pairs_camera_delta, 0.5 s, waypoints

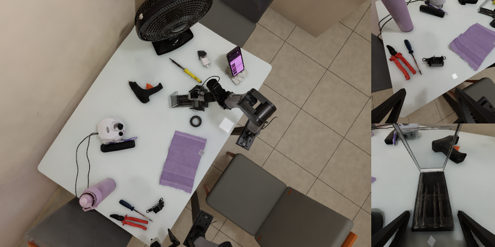R 33 -133 1221, -84 8 54, -5 -100 7, 91. L -119 548 1055, -36 -57 74, 85 -53 1, 91. Camera 1227, 0 -5 -100

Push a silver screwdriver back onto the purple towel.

R: position x=+0 y=+1 z=+4 rotation rx=+0.3 ry=+0.3 rz=-1.1 grip=-7 | L: position x=+0 y=+0 z=+0 rotation rx=+0.0 ry=+0.1 rz=+0.0 grip=+1
